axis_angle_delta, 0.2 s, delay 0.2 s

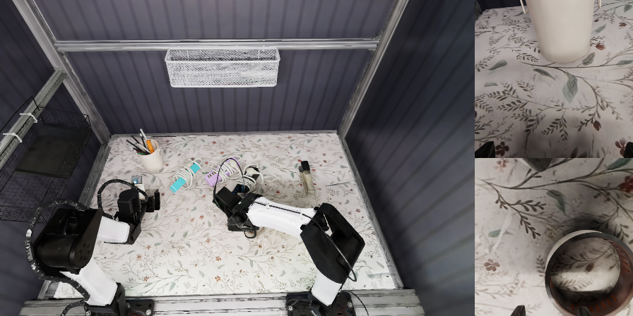R 261 -82 63, 32 -4 -95, -3 -100 3, 37. L 400 302 54, 88 11 -47, 6 -99 -12, 94. Camera -114 -52 904, 62 -1 -78, -3 -100 0

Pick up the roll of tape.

right position: 1.6 0.1 -4.2; rotation: 0.66 -0.54 0.51 1.4; gripper: 3.7
